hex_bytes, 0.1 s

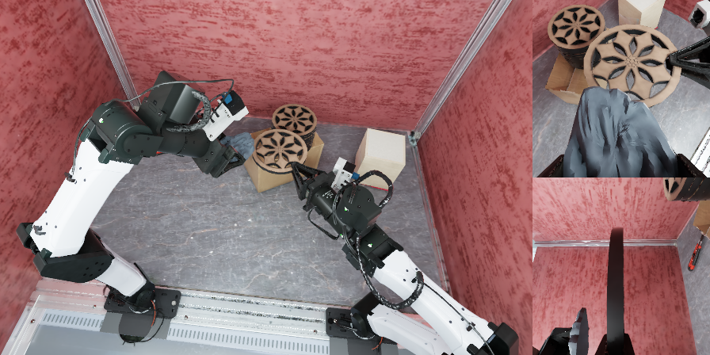R 86 569 416, -57 0 82, -1 100 -1, 9. L -62 497 409, 59 70 41, 57 0 -82, 74. Camera 904, 2 83 56, 100 -3 0

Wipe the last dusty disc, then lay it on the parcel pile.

7FC8027FB800800800FFF800800800800800800AA0
